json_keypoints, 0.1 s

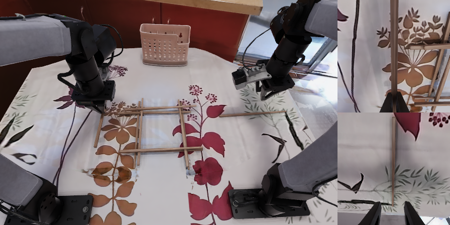R 289 -314 118, 1 -1 -100, 100 6 1, 32. L 257 172 91, -1 0 -100, -1 -100 0, 6. Camera -80 -2 545, 58 -4 -82, -4 -100 2
{"right": {"points": [287.5, -312.0, 238.2, 262.9, -315.3, 117.8, 315.2, -311.9, 118.5]}, "left": {"points": [258.4, 171.3, 211.2, 257.2, 158.4, 91.2, 257.5, 184.7, 91.2]}}

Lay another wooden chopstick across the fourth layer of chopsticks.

{"right": {"points": [290.0, -315.1, 233.7, 262.9, -317.7, 113.9, 315.7, -313.8, 113.5]}, "left": {"points": [254.4, 170.9, 216.1, 255.5, 161.2, 96.1, 255.4, 181.2, 96.1]}}
